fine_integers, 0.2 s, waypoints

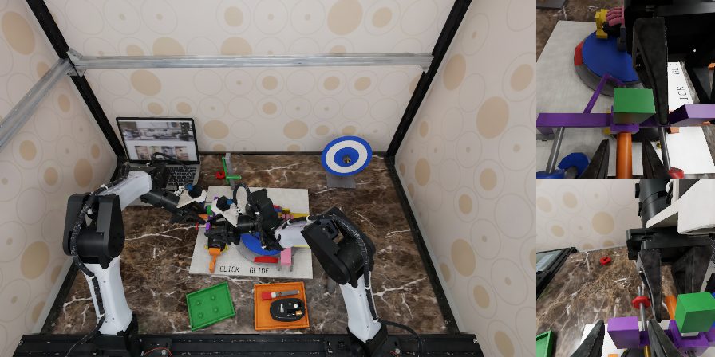R 310 117 123, 3 97 -23, 99 -6 -13, 42. L 363 154 101, -9 -79 -60, -100 7 6, 31. Camera -135 -54 879, 65 0 -76, -1 -100 0
30983,11653,12273,-14743,-12516,-10207,4163,36326,15354,10106,16100,-16741,7391,3112

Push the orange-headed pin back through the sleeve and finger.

31155,11523,13185,-14219,-12994,-10943,4246,36636,16118,10554,16280,-16975,7603,3212
